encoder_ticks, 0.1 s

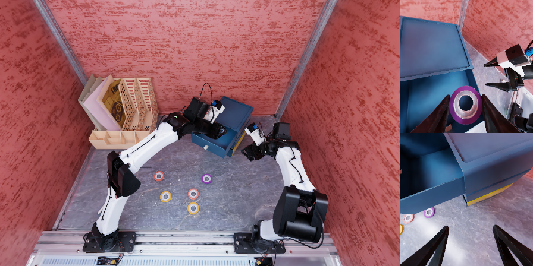R joints -13 83 64 -39 -33 -39, 363 -291 185, 55 42 -72, 59 -80 -2, 74. L joints -45 127 132 -43 14 -11, 397 -151 271, 36 -70 -61, -72 -63 29, 51. Camera -124 -67 881, 64 1 -77, 1 -100 0
1903,2988,2773,1599,1674,1607,74,1533,3495,3547,1554,2210,1926,51

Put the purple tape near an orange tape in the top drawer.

1903,2988,2773,1599,1674,1607,75,1555,3615,3748,1466,2262,1932,40
